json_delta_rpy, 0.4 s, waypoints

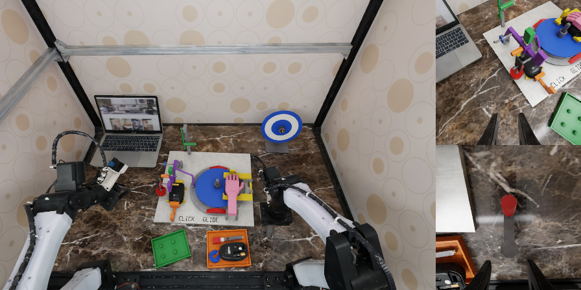R 185 -247 73, -4 0 -100, -5 -100 0, 42. L 252 257 194, 57 -40 -72, -59 -81 -1, 24. Camera -135 -54 879, 65 0 -76, -1 -100 0

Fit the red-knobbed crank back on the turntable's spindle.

{"right": {"position": {"x": -1.7, "y": 0.3, "z": -25.0}, "rotation": {"roll": 0.2, "pitch": -0.1, "yaw": 0.5}}, "left": {"position": {"x": -4.4, "y": -6.2, "z": -3.2}, "rotation": {"roll": -1.2, "pitch": -0.3, "yaw": -2.1}, "grip": 0.26}}
